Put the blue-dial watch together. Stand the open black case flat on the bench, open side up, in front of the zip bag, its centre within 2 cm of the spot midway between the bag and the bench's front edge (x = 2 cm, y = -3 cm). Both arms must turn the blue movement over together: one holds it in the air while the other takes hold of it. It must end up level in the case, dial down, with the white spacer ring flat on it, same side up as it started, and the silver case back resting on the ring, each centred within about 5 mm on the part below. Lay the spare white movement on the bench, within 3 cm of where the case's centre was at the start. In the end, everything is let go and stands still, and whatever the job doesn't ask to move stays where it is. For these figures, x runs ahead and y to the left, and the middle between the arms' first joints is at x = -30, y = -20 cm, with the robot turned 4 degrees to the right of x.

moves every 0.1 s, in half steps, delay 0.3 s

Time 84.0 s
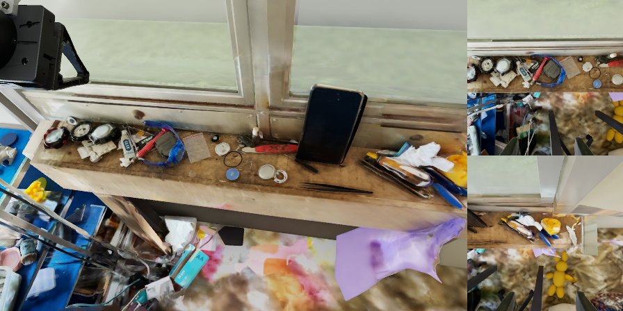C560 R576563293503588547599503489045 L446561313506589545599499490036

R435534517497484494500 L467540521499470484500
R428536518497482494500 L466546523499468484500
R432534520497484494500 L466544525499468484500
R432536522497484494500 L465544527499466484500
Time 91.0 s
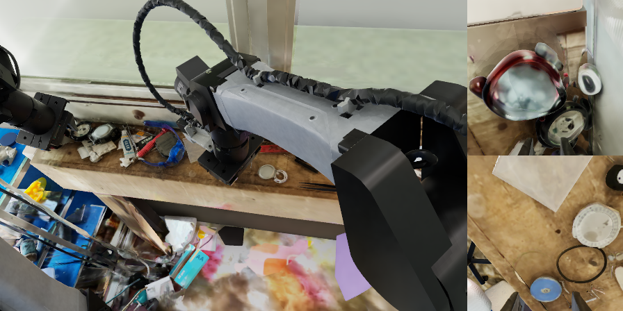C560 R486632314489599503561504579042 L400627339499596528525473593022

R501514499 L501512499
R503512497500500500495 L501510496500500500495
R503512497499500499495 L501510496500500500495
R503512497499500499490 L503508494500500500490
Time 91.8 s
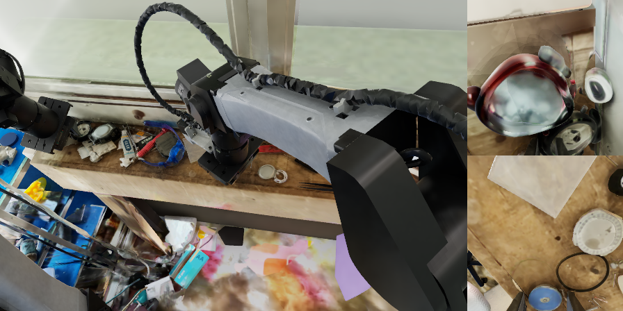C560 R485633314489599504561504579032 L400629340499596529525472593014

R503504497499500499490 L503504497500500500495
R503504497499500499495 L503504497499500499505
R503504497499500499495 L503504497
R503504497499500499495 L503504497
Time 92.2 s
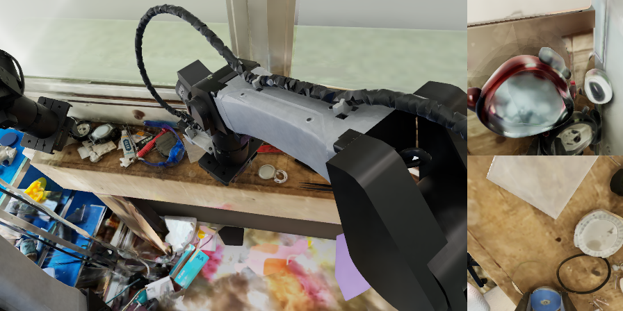C560 R485634314488599505561503579025 L400629340499596529525472593013

R503504497499500499505 L503502497
R503504497 L503502497
R503504497 L503502497
R503504497 L503502497
R503502497 L503502497
R503502497 L503502497
R503502497 L503502497
R503504497 L503502497
R503502497 L503502497
R503502497
R503502497
hold
R494472508504500504500 L496470510506500503500
R487442518510500510500 L487436521513500507500
R489428517511502517500 L487414521513500507500
R490416516511502523500 L489392520513500507500
R494398514513504535500 L496374518516502510500
R496388516514506545500 L506364514516502510500
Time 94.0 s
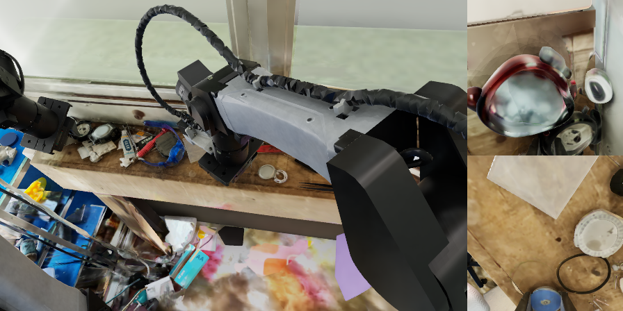C560 R485634314488599505561504579024 L400629339499596528525473593013

R500392520513510550500 L531380497511504509500
R496400524514510551500 L554400486508506509500
R489416523514508545500 L558420482507506507500
R486422520513506544500 L562440472503506506500
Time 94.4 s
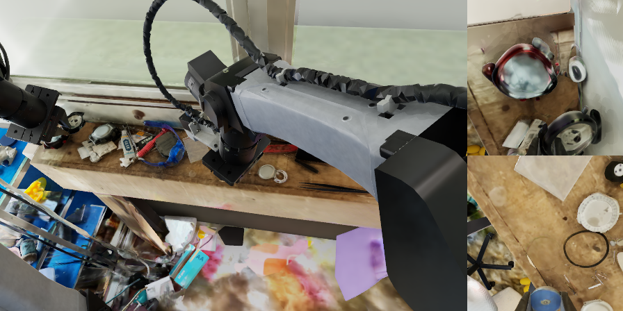C560 R487627311478597504561511578024 L401619339499596528525473593013

R484420521511506545500 L561454468503504506500
R487416521513508547500 L562460466503506506500
R490412521513510547500 L567462465504506507500
R490410521514510548500 L564460468506506508500
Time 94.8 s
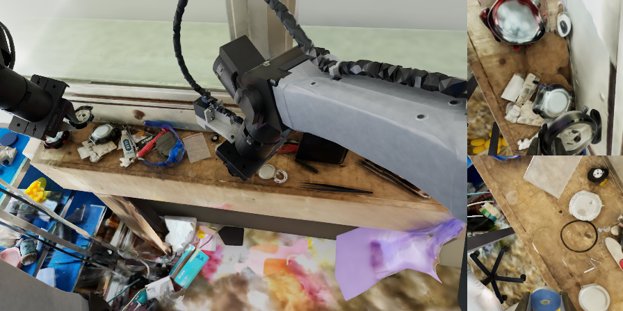C560 R488621311462592505562521576024 L411612335501596527529474592013

R489408523514510548500 L564464468506504508500
R493408527514512548500 L565468469506504508500
R490408524514510548500 L565472469504504507500
R487408521513508547500 L564472470506502506500
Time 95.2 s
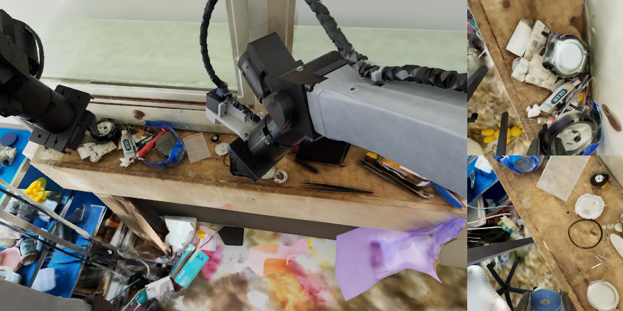C560 R490617310448585506560532573024 L424611327503597523534478592013

R490408521513508547500 L567474476506502506500
R490406521514510548500 L569476479506502506500
R491408520515510547500 L569478485506502506500
R490402521517510548500 L569478487506500506500
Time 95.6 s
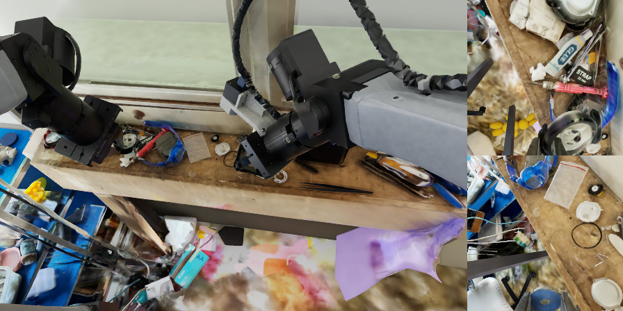C560 R491613309434575509558543569024 L437612320503598519538481590013

R489396525518508550500 L572476490507500507500
R490396527518508550500 L569474493508500506500
R490392524520510554500 L565488495508500506500
R490388521520512557500 L559502497508500503500
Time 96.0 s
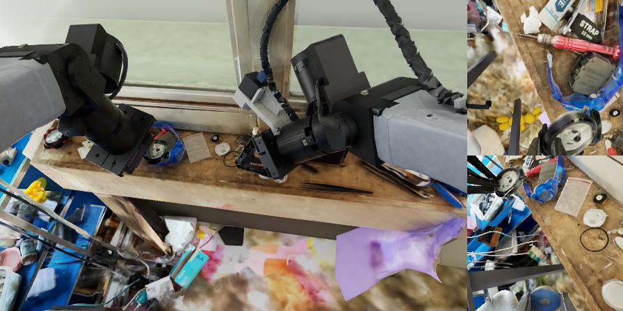C560 R492609309423563512554553566024 L451613316503599515543485589013

R490380521521512561500 L541526504507502504500
R490374527522512562500 L525540514508502503500
R491382528525508551500 L510532524508500503500
R493380527525508551500 L506520528513502501500
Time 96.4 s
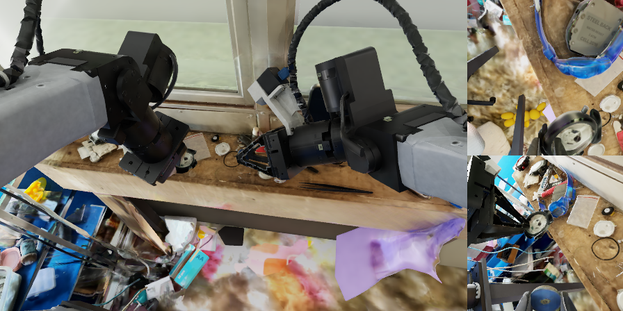C560 R492604308414547518547563561024 L463615312502599513547488587013

R494376523527510555500 L508506534516504501500
R499376518525512557500 L507498530516504501500
R501376518527510555500 L506492525513502501500
R501378521527510550500 L504486524513502501500
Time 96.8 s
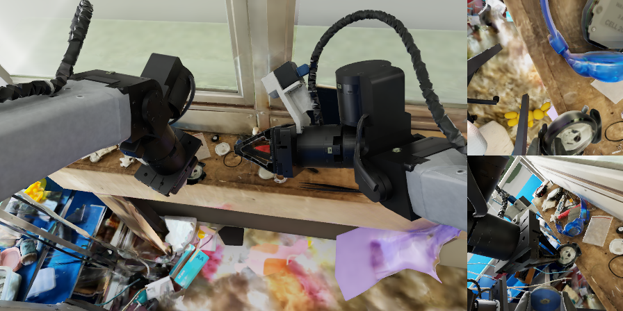C560 R491598309407528524537572559024 L465623311501600510548491587013

R503396520524508538500 L503484523513502501500
R504412516521506533500 L501484521510502501500
R504418516520508531500 L501484518510502501500
R506424514520508531500 L501484516510502501500
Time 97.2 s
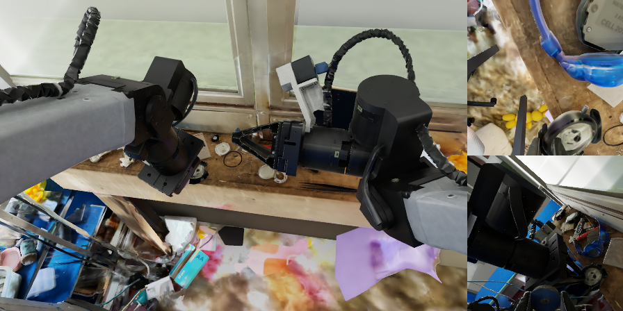C560 R491591309405508530525576560024 L465625312502599511548489587013

R507428513517508528500 L501484516508502500500
R507428513518508527500 L503486514508502500500
R507428513518510524500 L503486511506500500500
R507436513518510518500 L501486510
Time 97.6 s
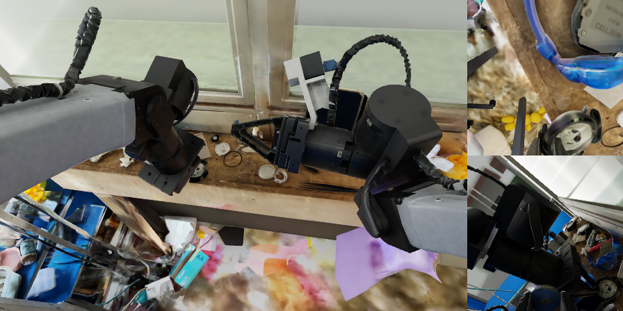C560 R491587310405497531517578560024 L465625313501599513549488587013

R507444513517508514500 L501488507
R506450514516508513500 L500494500
R504454513514506511500
R504456513514506509500 L499502496
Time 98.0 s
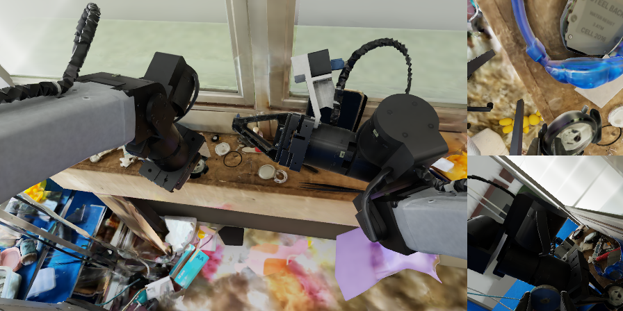C560 R492584310406490533513578561024 L465623314501599516549486586013

R504456513514506509500 L499502496
R504460510513506507500 L499502496
R503464508511504506500 L500502497
R501470507510502504500
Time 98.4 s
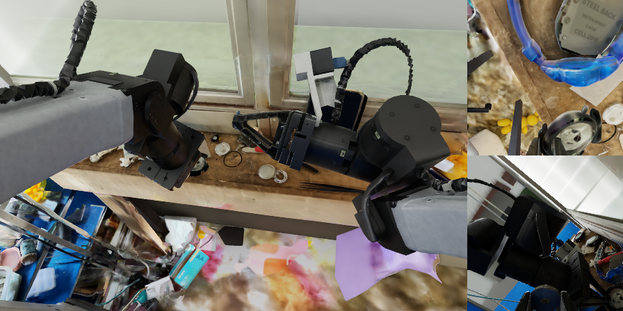C560 R492582310407488533512577562024 L465623315501599516549485586013

R501476504507502501500
R501486501
R501492499
hold
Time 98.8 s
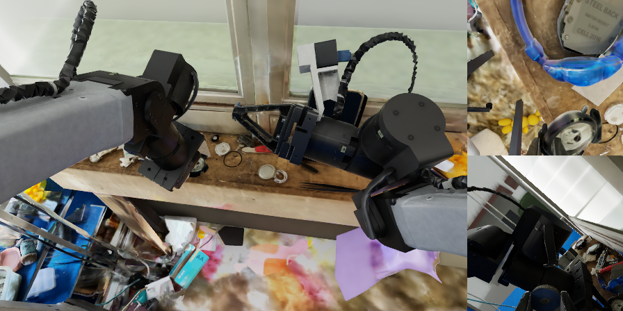C560 R492579311408484535512575565024 L465623314501599516549486586013

R499506501
R499508501
R499506501
R500504500
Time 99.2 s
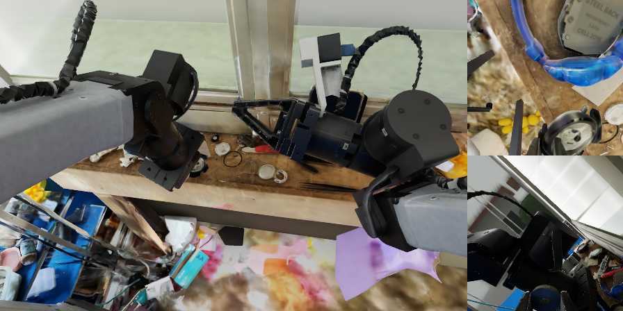C560 R492577311408483535511574566024 L465623314501599516549486586013

hold
hold
hold
hold
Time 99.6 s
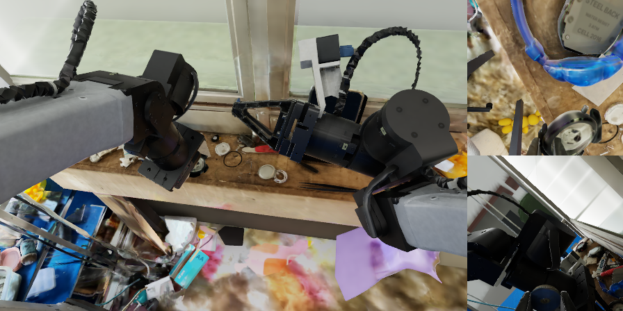C560 R492578312408484535512575566024 L465623314501599516549486586013

hold
L496506501
L490510504501500499500
L490518504
L493524501
L493528499
L493530496
L493530496
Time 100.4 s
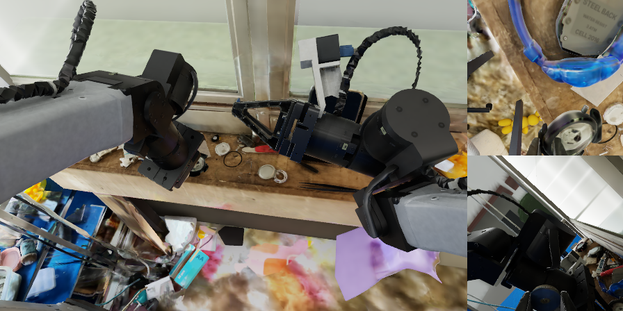C560 R492578311408484535512574566024 L465623315501599517549485586012

L493526496
L493524496
L493522496
L493520493
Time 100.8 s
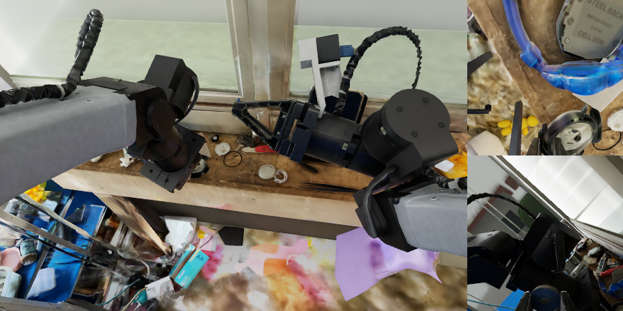C560 R492578311408484535512574566024 L465625315501599517549485586012

L492518491
L492516491
L493516493
L493516493
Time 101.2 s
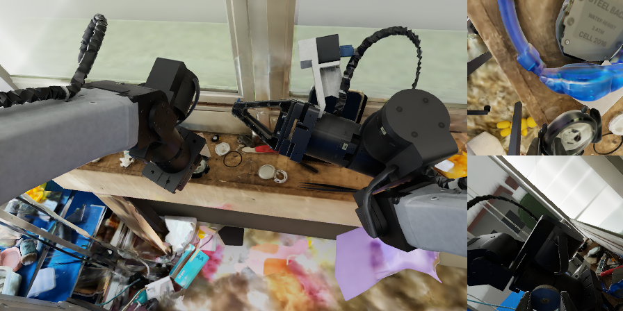C560 R492578311408484535512574566024 L465626315501599517549485586012

L494512492
L499506496
hold
hold
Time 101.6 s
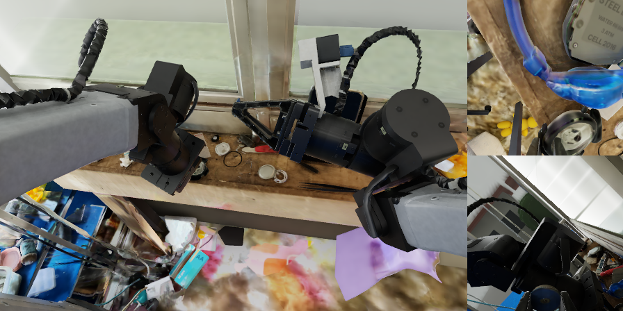C560 R492578311408484535512574566024 L464628315501599516549485586012

hold
hold
hold
hold
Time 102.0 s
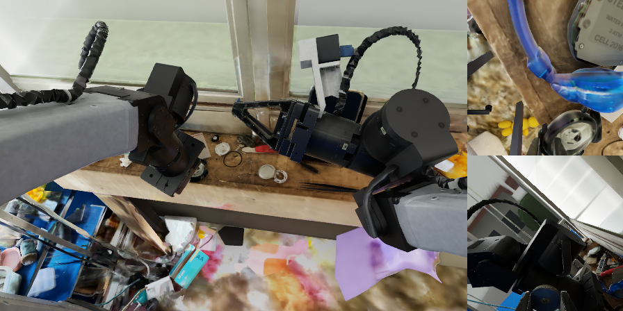C560 R492578311408484535512574566024 L464628315501599516549486586012

L499500499500500500514
L500500500500500500511
L500500500500500500507
hold
hold
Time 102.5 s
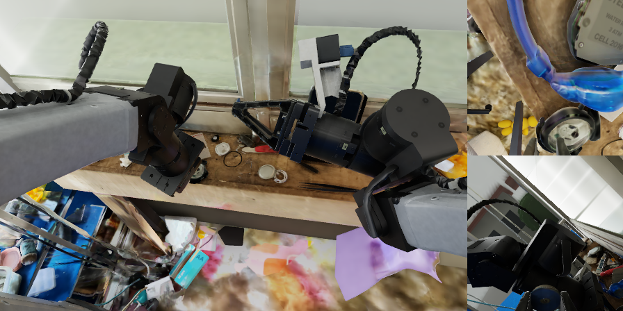C560 R492578311408484535512574566024 L464628315501599516549485586020

hold
L503476511507500499500
L507452524516500496500
L507434524514502494500
L507420521514502494500
L511414514510504487517
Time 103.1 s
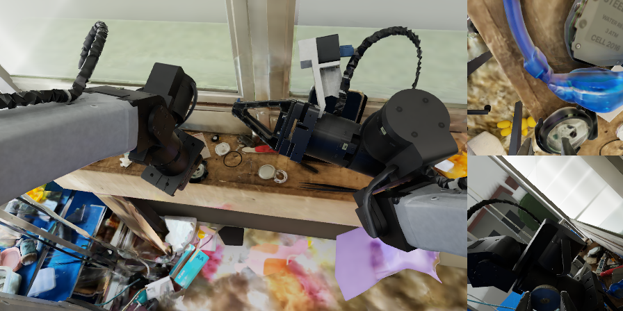C560 R492578311408484535512574566024 L465628315501599517549485586024

L516416504506506480517
L524420499500512469509
L533420496499516462500
L541420493497518455500
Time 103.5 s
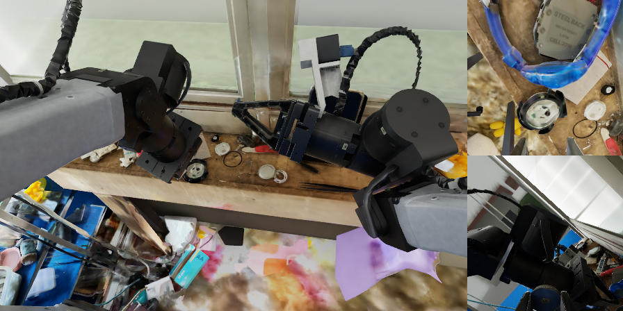C560 R492578311408484535512574566024 L466618318506597523549478584036

L547420490499520450500
L551418492499522448500
L552416493500522446500
L552416493500522446500
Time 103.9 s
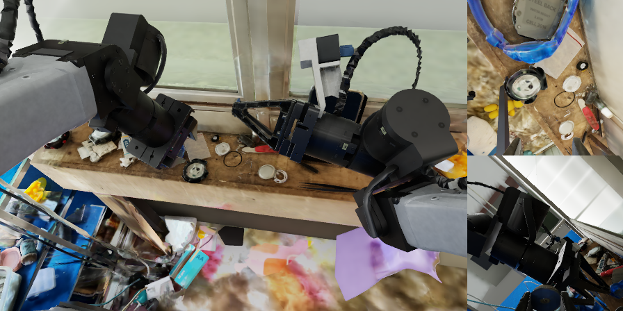C560 R492578311408484535512574566024 L468609319523595520548471583040

L551420492499522445500
L547428490499520445500
L544436487496520445500
L540436486497520443500
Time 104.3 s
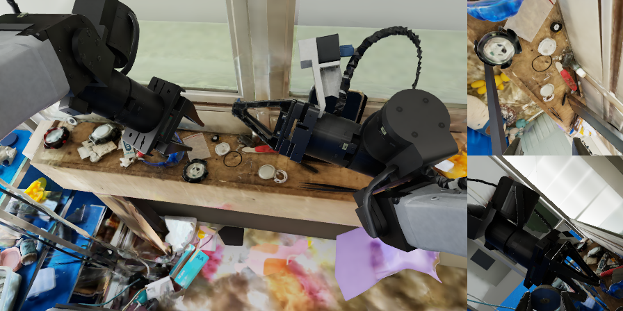C560 R492578311408484535512574566024 L473599319547587517546460579040

L538430487502520442500
L537424489503520441500
L537420489504520439500
L534422492504520442500
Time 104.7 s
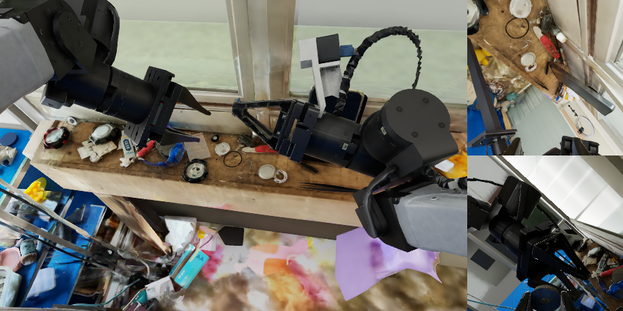C560 R492578311408484535512574566024 L477592319568573511541451577040

L533424490504518445500
L527434490503514455500
L521444490503510463500
L514456492503506475500
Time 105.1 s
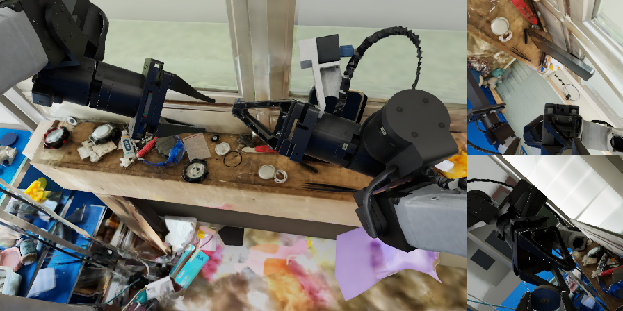C560 R492578311408484535512574566024 L481585318584554505533441574040

L510466496501502482500
L507472499501500487500
L506474500500500489500
L504476501501500490500
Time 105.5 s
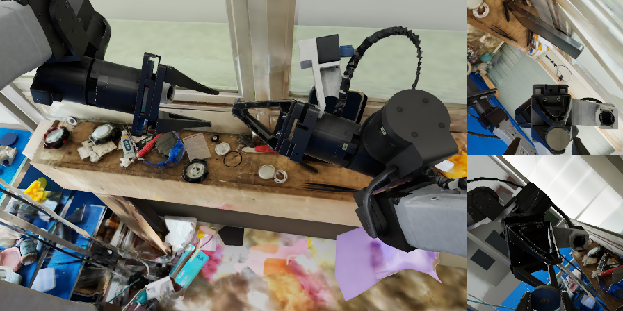C560 R492578311408484535512574566024 L483581317591542501529436572040

L504478501501500490500
L504482501501500493500
L503488500
L501494499
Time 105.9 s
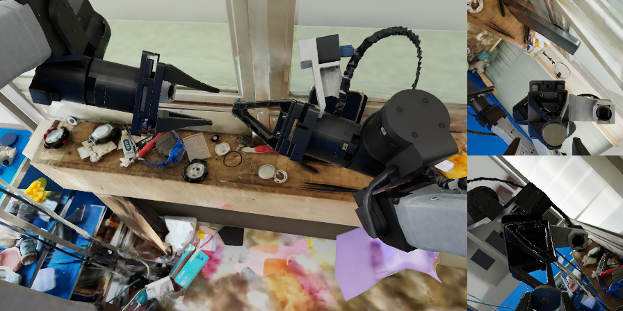C560 R492578311408484535512574566024 L484579317592539501527435571040

hold
hold
hold
hold
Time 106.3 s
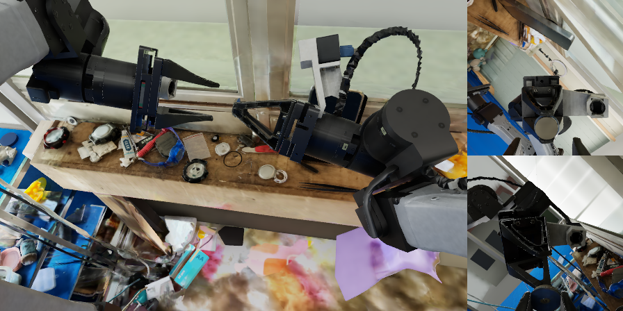C560 R492578311408484535512574566024 L484577317593537501525434571040

L506502500
L511504500
L520506500
L525508497
L528508492
L521502493
L518498496
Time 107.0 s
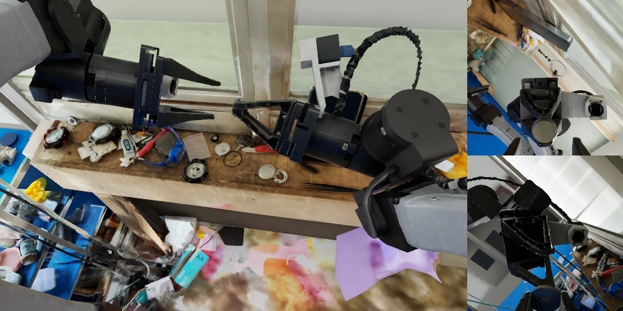C560 R492578311408484535512574566024 L485578318593537501525434571040

L518498496
L521500493
L518500493
L516498493
